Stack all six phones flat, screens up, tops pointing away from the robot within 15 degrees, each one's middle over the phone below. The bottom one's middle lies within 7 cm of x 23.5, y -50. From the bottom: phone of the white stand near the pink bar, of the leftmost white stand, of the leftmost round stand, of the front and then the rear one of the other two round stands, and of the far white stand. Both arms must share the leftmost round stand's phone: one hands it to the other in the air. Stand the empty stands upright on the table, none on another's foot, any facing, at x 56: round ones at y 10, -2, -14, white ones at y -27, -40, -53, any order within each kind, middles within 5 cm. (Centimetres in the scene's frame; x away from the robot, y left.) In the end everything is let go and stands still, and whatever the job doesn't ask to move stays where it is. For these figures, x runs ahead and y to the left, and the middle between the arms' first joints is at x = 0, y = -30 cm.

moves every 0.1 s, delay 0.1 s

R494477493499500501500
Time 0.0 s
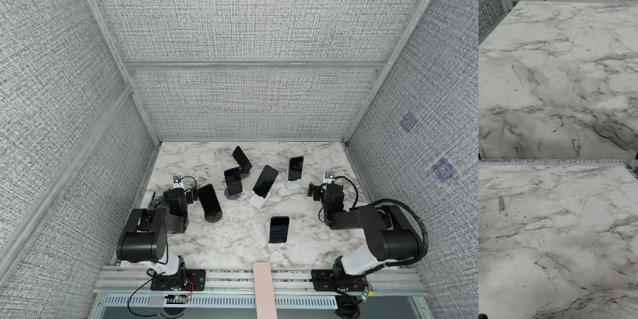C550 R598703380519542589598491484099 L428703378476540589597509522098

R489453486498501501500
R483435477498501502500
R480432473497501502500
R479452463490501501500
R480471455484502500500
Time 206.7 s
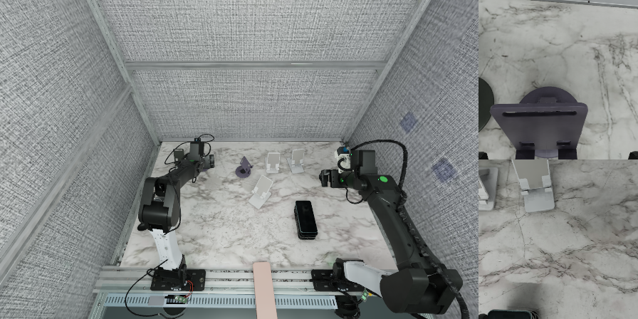C550 R593665365498577563600500503098 L455692410499567575600495505089

L560481476516501477500
L558486478517499477500
L557481480518498475500
L556473482520497474500
L557474483519497473500
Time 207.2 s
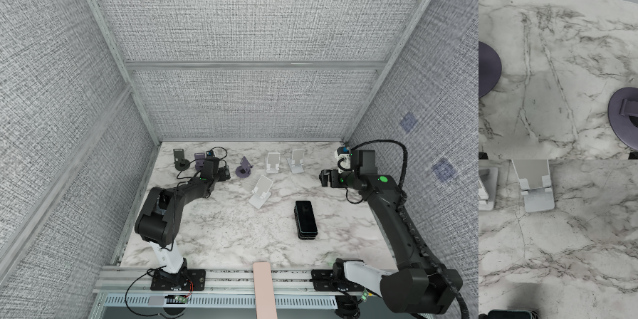C550 R593665365498577563600500503098 L477699397515561578597476500089

L558481483518497472500
L558482481517497472500
L557482481517497471500
L538482492513496478500
L518480502510495484500
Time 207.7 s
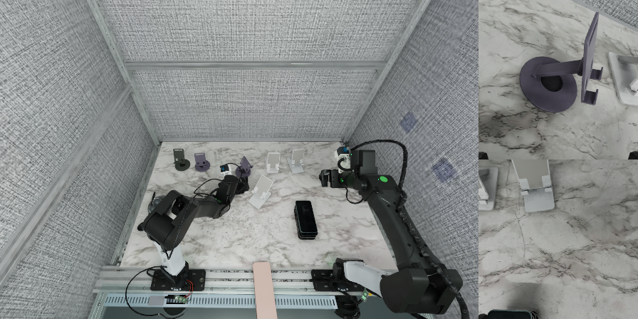C550 R593665365498577563600500503098 L502701384531544584588452493089

L500476511508494490500
L493479512506494494500
L494483510504496496500
L496484508504497496500
L498484507504498496500
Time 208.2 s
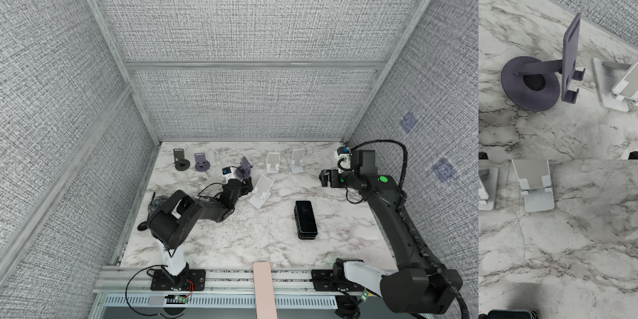C550 R593665365498577563600500503098 L501699385529541586586450495089

L499484506504499496500
L499484506504499496500
L499484506504499496500
L500484506504499496500
L500484506504499496500
L501485505503499496500
L501485505503499496500
L501485505503499496500
L501485505503499497500
L501485505504499497500
L501485505504499497500
L500484517504507496460
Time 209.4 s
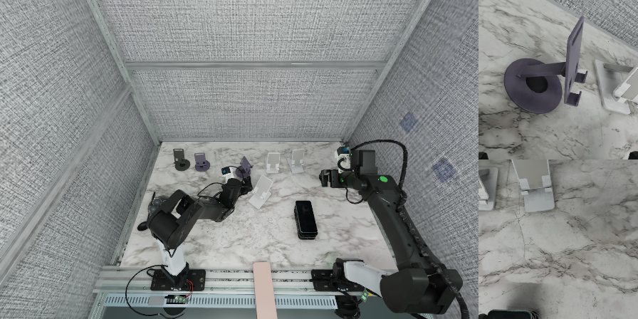C550 R593665365498577563600500503098 L500699386528541587586450496089

L498483528504516496460
L500483539504523496473
L508484541505528497495
L518487526505526498500
L525493517504522499500
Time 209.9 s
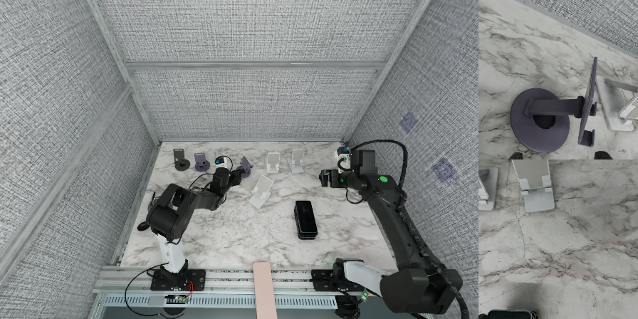C550 R593665365498577563600500503098 L495697400542539582583447482046

L526496513503517499500
L523496516503513499500
L520496515502510499500
L515496513502508499500
L511496512502507499500
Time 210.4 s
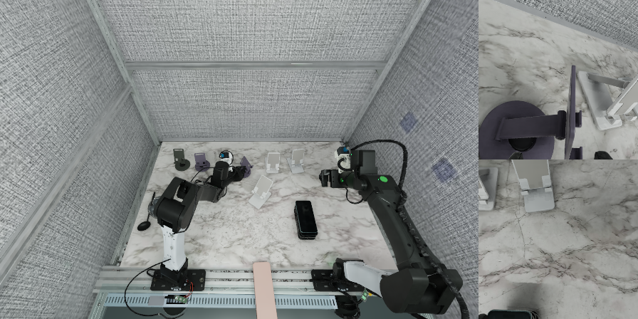C550 R593665365498577563600500503098 L502699404553538576579447470046

L509496512502506499500
L508496512501505500500
L509495512502505499500
L509495511502505499500
L507496508501504499500
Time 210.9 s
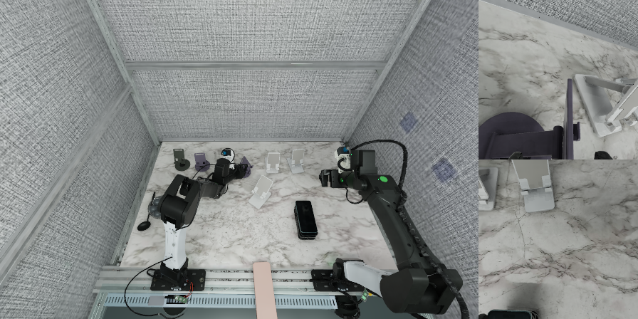C550 R593665365498577563600500503098 L504699407555538574579447468046

L505495506501504500500
L504494504502503500500
L504493504502503499500
L504493504502503499500
L504493504502503499500
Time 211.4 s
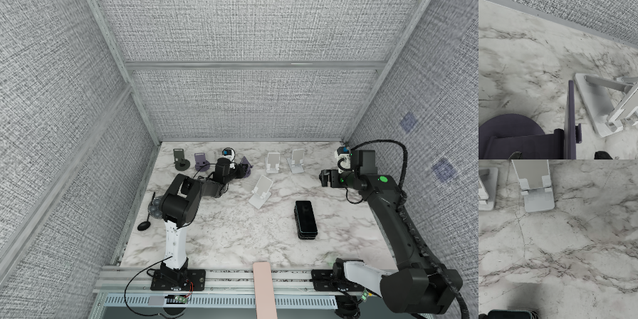C550 R593665365498577563600500503098 L504700408556538573578447468046

L504493504502503499500
L504493504502503499500
L503493504502502499500
L503494504
L502496503
L502497502
L502497502
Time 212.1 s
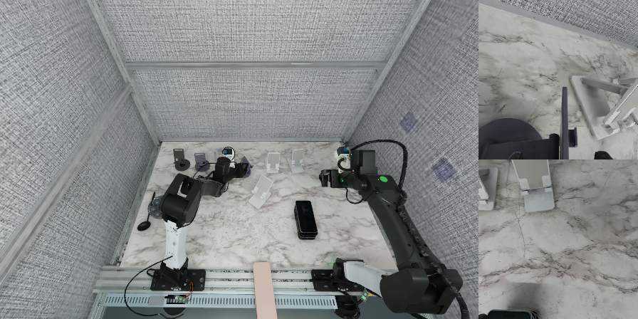C550 R593665365498577563600500503098 L504699408557537573578447466046

L502497502
L502497502
L502498502
L501498501
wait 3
L500500500500501500460
L500500500500501500460
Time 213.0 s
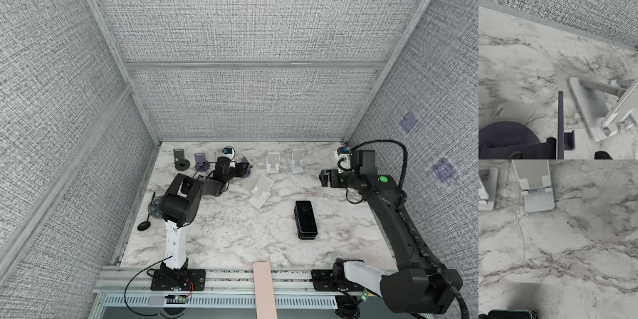C550 R593665365498577563600500503098 L505698409558536573577447465026

L500500500500500500474
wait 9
L501479503503500498497
L502458505506500497497
L502447505506500497497
L501436504507500497497
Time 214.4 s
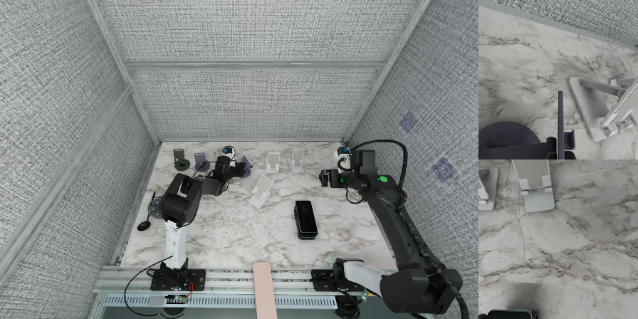C550 R593665365498577563600500503098 L505697409558537573577447466004

L500455500504500498497
L498481496500500500497
L498497495
L498500495
L498495497
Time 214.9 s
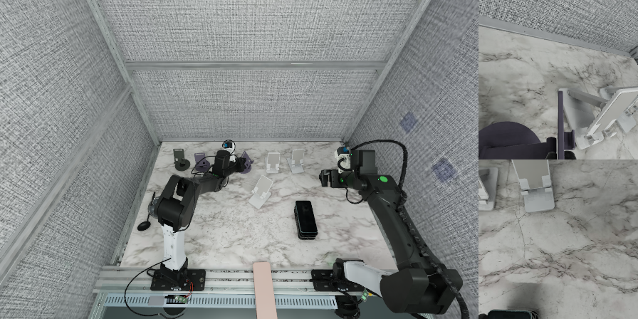C550 R593665365498577563600500503098 L505690409558538572578447466004

L499493497
L499492498
L499491498
L499491498
L499491498
L499491498
L499491498
L499491498
L499491498
L499492498
L499492499
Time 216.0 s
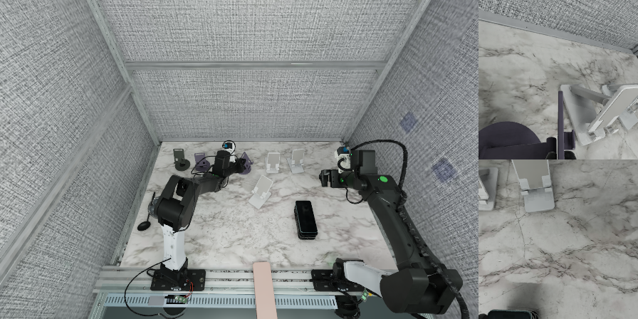C550 R593665365498577563600500503098 L505690409558538572578447466004

L500493500
L500495500
L500496500
L500496500
L500496500
L500496500
L500495500
L500495500
L500495501
L500497501
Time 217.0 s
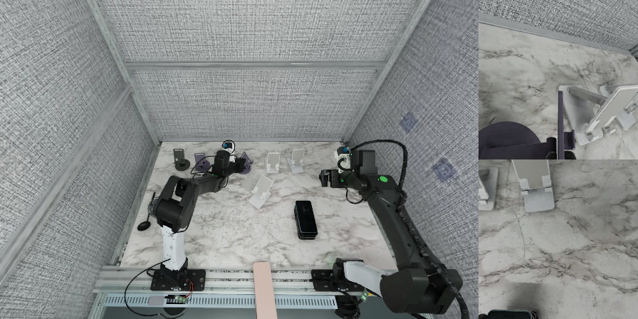C550 R593665365498577563600500503098 L505689409558538572578447466004

L500497501
L500497501
L500498501
L500497501
L500497501
L500497501
L500497501
L500498501
L500497501
L481498509501501500497
L463499518500502500497
L446500524
L442500525
L456503523502505500497
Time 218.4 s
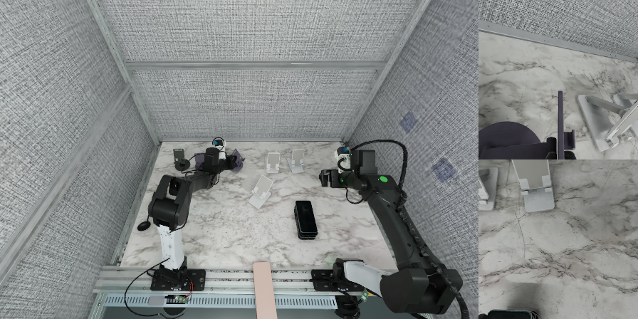C550 R593665365498577563600500503098 L485687416555536576579447468004

L469508520505507499497
L487530508501508500497
L498549499497507500497
L506546496496505500497
L507539496496503500497
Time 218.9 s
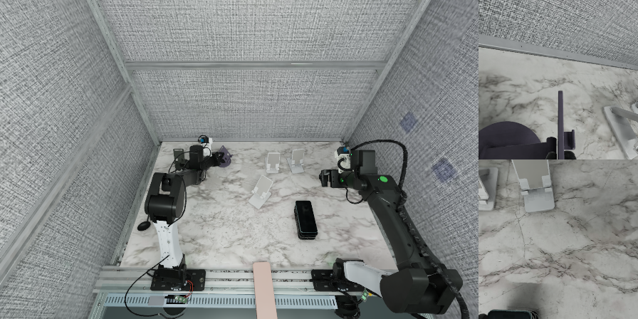C550 R593665365498577563600500503098 L478693419557534574577447465004

L507527498497502500497
L506518500
L504514501
L502512502
L502513502497501501497
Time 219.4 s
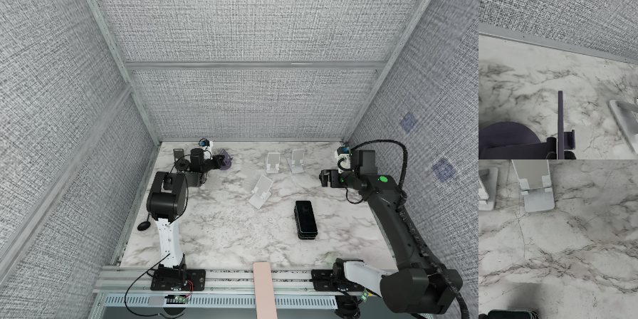C550 R593665365498577563600500503098 L478695419557534574577447465004

L503513501497501501497
L504513501497501501497
L504513501497501501497
L503513501497501501497
L503513501497501501497
L503513501497501501497
L503513501497501501497
L503513501497501501497
L502513502497501501497
L502512502
L502508501
L502503501
L502501501
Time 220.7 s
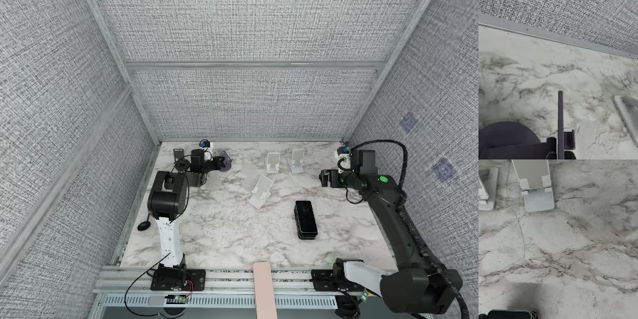C550 R593665365498577563600500503098 L478698419557536573578447466004

L502501501
L502501501
L502501501
L502501501
L502501501
L501501502
L501502501
L500502500
hold
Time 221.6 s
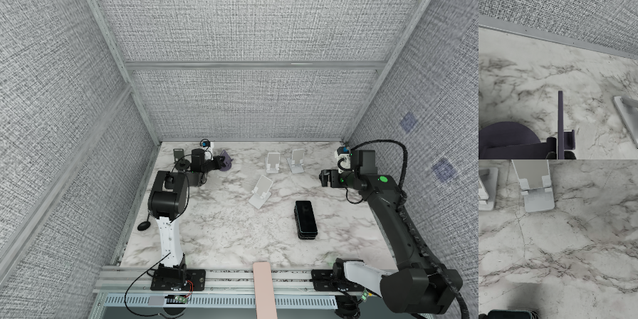C550 R593665365498577563600500503098 L478698420557536573577447466004

hold
hold
L500501499500500499540
L500501500500500499540
L500501500500500499529
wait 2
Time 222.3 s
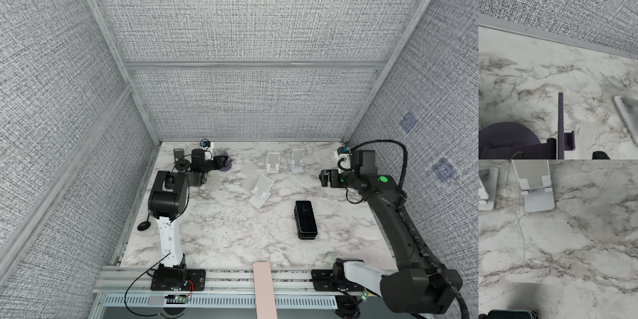C550 R593665365498577563600500503098 L478698420557536573577447466044

hold
hold
hold
hold
hold
L493500483496501500500
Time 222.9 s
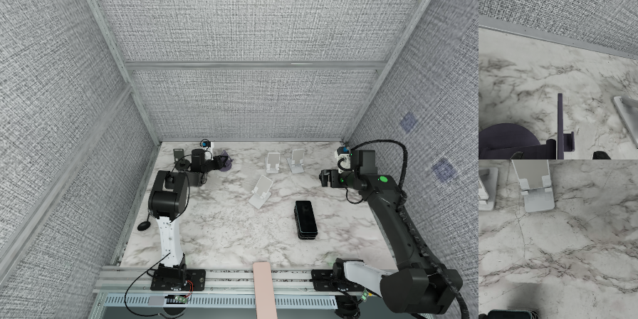C550 R593665365498577563600500503098 L478698420558536573577447465044

L485499468492502501500
L492494452493502506500
L499481445498502511500
L518476441503506516500
L530483439505508520500
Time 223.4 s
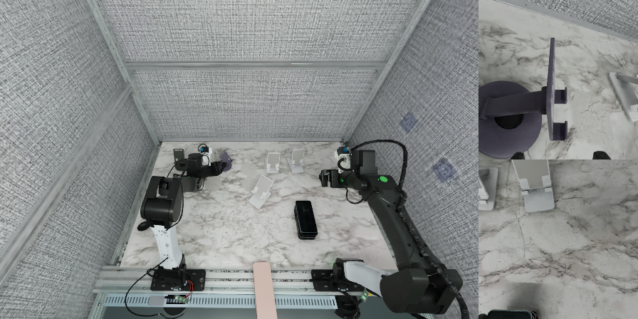C550 R593665365498577563600500503098 L480694403559542569579451463044

L538495436504509523500
L534503435503508525500
L528504438503506526500
L525503440504505527500
L523503441505505527500
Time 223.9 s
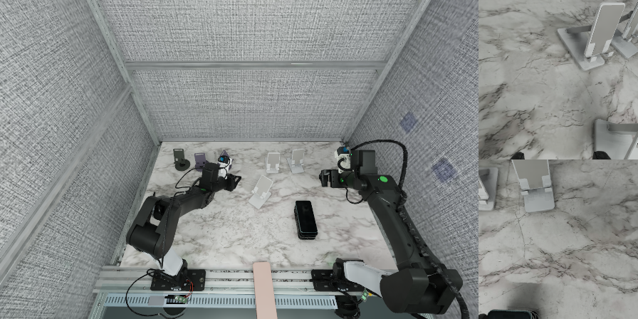C550 R593665365498577563600500503098 L501690377559551563580475445044

L522506441504504528500
L522500445506503527500
L523493449507502526500
L507493469506498520500
L493492491505495513500
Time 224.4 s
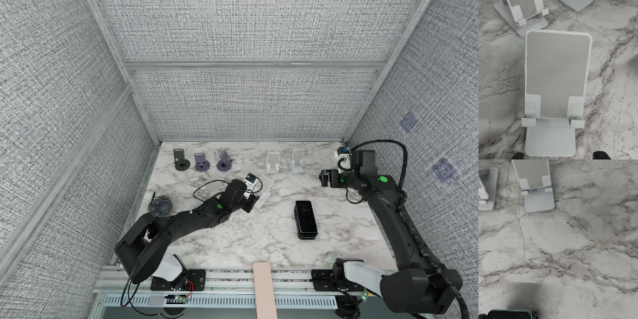C550 R593665365498577563600500503098 L518688355555560558574497433044

L483494505504493506500
L487494507503495501500
L491493504502497500500
L492493503502497500500
L492494503502498500500
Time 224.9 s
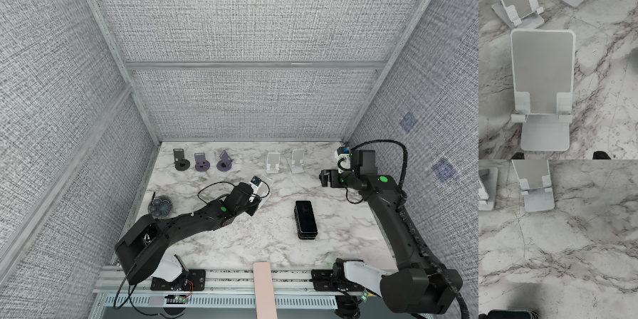C550 R593665365498577563600500503098 L516688356552560561576500435044

L492494503502498500500
L492494502502498500500
L493494502502498500500
L493494501
L493494501
L493494501
L493494501
L493494501
L493495501
L494498501
L495502501
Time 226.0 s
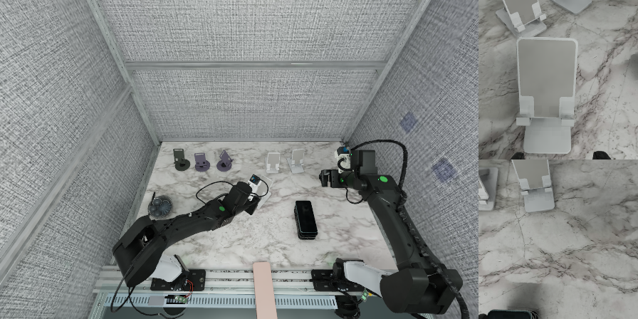C550 R593665365498577563600500503098 L515685357552558562577499436044

L496505500
L496506500
L496506499
L496506499
L496506499
L497505499
L497505499
L497504500
L497504499
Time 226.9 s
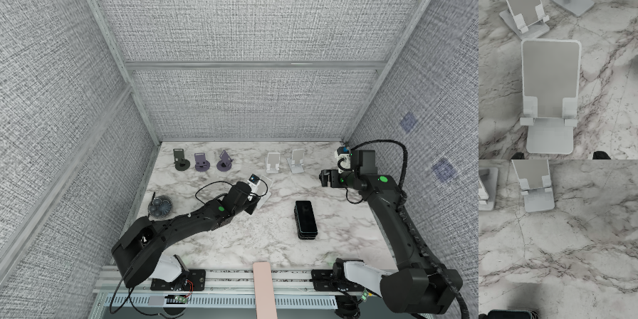C550 R593665365498577563600500503098 L515685357552558563577500437044

L506506512500500502540
L514508524500501502540
L519508530500501502536
L526505535500503500515
L528501534501504498508
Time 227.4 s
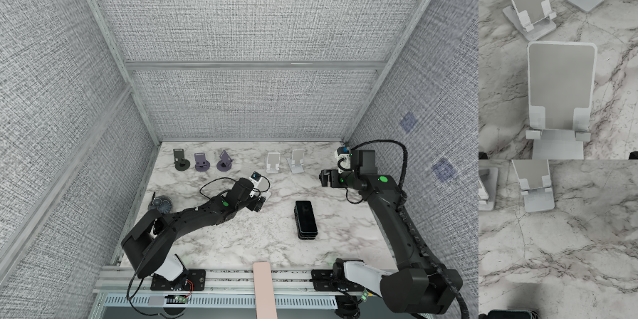C550 R593665365498577563600500503098 L518689365549561563578501437097

L529501533501504498500
L522502522501503498500
L519505516501503499500
L517506513501503499500
L518506516501503499500
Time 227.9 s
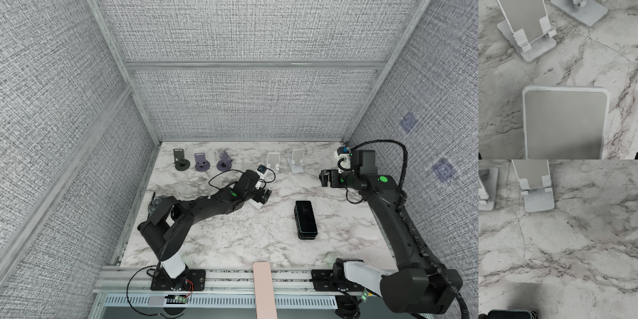C550 R593665365498577563600500503098 L524691373550560562577501436098

L517506515
L515505513
L514504511
L513504511
L513505511
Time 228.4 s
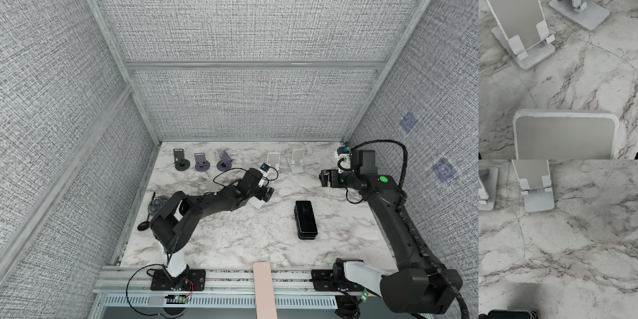C550 R593665365498577563600500503098 L527693376551560562577502436098

L513505510
L511504508
L510502506
L509501505
L508501505
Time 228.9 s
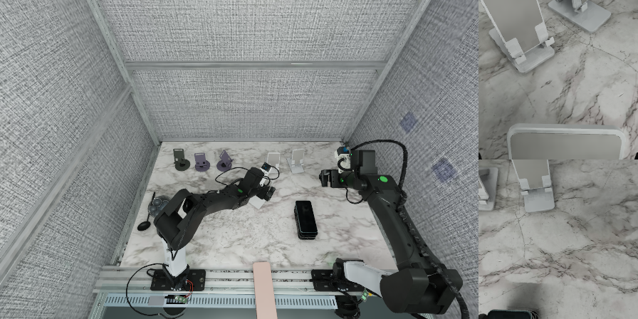C550 R593665365498577563600500503098 L528694378551559562577502436098

L508502505
L508502504
L508502504
L508502504
L508502504
L508502504
L508502504
L507502504
L506502503
L503501501
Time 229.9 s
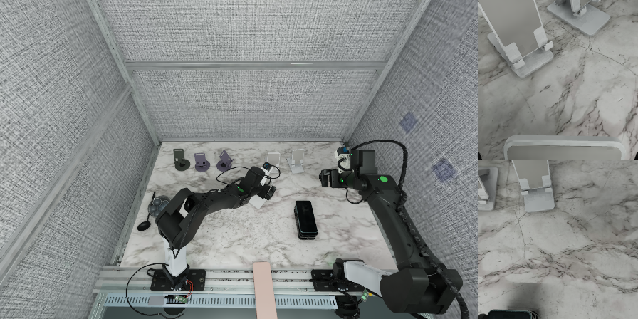C550 R593665365498577563600500503098 L529694378551559562576501435098

L503500501
L502500502
L502500502
L502500501
L502500501
L502500501
L502500501
L502500501
L502500501
L502501501
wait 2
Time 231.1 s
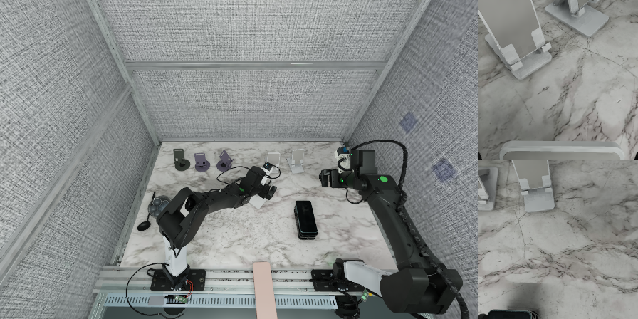C550 R593665365498577563600500503098 L530694379552559562576501435098

hold
hold
hold
L500500500500500500460
L500500500500500500460
L500500500500500500460
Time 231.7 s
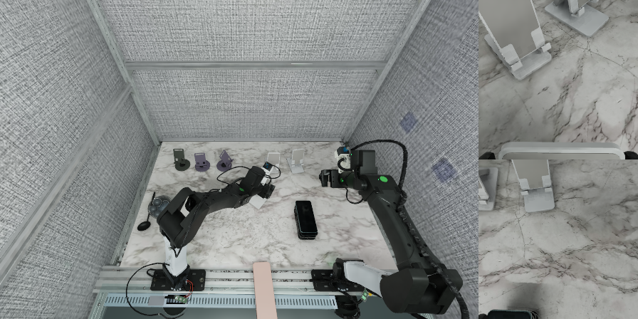C550 R593665365498577563600500503098 L530694379552559562576501435065

L500500500500500500460
L500500500500500500460
L500500500500500500460
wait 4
L499484500500499499490
L499469501501498498490
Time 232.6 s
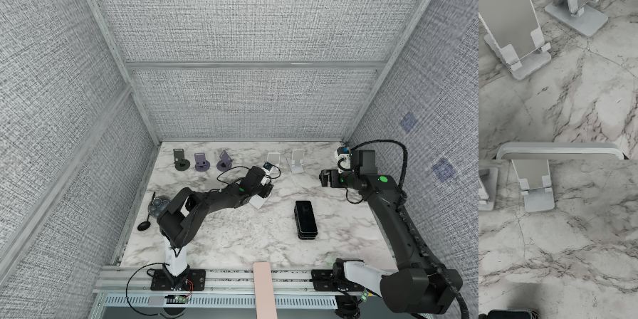C550 R593665365498577563600500503098 L530694379552559562576501435065

L499457501
L498448500501499497490
L497463497501500498490
L496483495500500499490
L495496494
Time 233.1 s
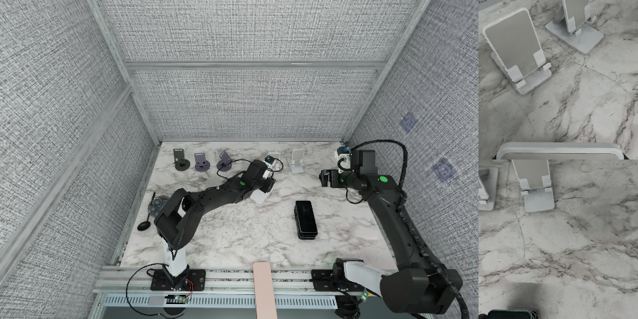C550 R593665365498577563600500503098 L531685380552558562576501435065

L495499494
L495499495
L495498495
L495498495
L495498495
L495498495
L495498495
L496498495
L496497496
